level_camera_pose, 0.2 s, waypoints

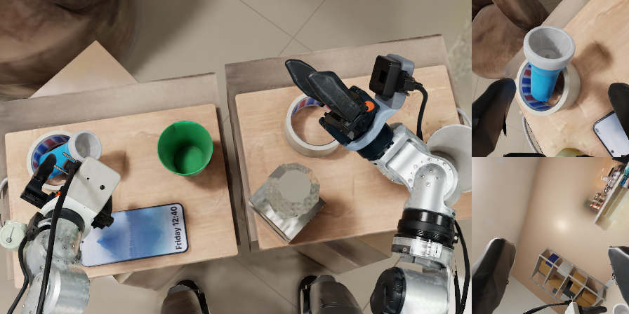R 77 641 257, -71 -46 53, -16 84 52, 75. L -212 812 172, -6 68 73, 75 51 -42, 75. Camera 920, 0 97 24, 100 0 0
R519660314429454553484584552075 L447703293494568573575551458075

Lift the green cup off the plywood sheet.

R519660314429453553484584553076 L452703287504563577584539463076
